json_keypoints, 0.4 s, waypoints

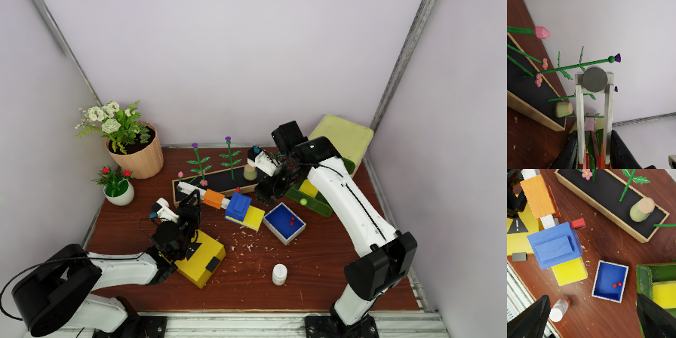R 320 -101 263, 23 38 -89, 80 -60 -5, 88. L 339 127 197, 99 -16 1, -4 -18 98, 30. Camera -113 -69 877, 64 2 -77, 0 -100 -2
{"right": {"points": [293.1, -147.5, 370.3, 277.2, -69.1, 265.7, 363.6, -133.7, 260.0]}, "left": {"points": [220.8, 146.7, 195.5, 338.1, 122.7, 221.5, 340.2, 131.5, 172.5]}}

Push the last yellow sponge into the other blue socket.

{"right": {"points": [307.6, -181.9, 387.8, 315.8, -110.8, 277.3, 361.8, -208.6, 270.9]}, "left": {"points": [220.8, 147.0, 195.5, 338.8, 125.7, 206.8, 339.6, 129.3, 187.2]}}
